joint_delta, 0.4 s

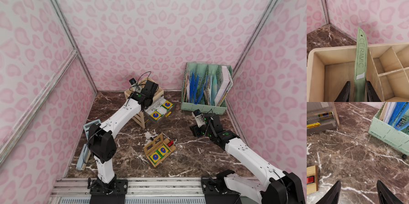R joints 20 63 40 -23 0 -6, 301 -198 153, 67 24 -71, 40 -91 7, 63. L joints -32 106 101 -43 -44 -54, 462 151 273, 78 33 -54, 52 -82 23, 28. Camera -117 55 887, 64 1 -77, 0 -100 -1

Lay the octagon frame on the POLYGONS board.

R500500500500500500501 L468497603373483472501
